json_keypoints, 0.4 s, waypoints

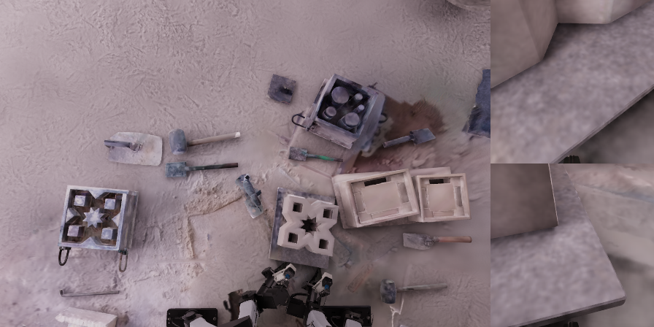R 175 -210 9, 81 -32 -48, -39 -92 -3, 0. L 201 -61 19, 59 -58 -56, -71 -70 -3, 0. Camera 463 191 1377, 12 -6 -99, 1 -100 6
{"right": {"points": [77.1, -171.4, 66.9, 178.5, -201.1, 9.2, 170.8, -219.6, 8.7]}, "left": {"points": [130.4, 8.9, 86.8, 194.0, -67.7, 19.1, 208.3, -53.7, 19.6]}}

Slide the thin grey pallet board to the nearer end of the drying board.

{"right": {"points": [85.9, -176.2, 84.7, 191.4, -207.4, 35.6, 183.7, -225.9, 35.0]}, "left": {"points": [130.7, 12.4, 90.3, 194.3, -64.2, 22.6, 208.6, -50.2, 23.1]}}
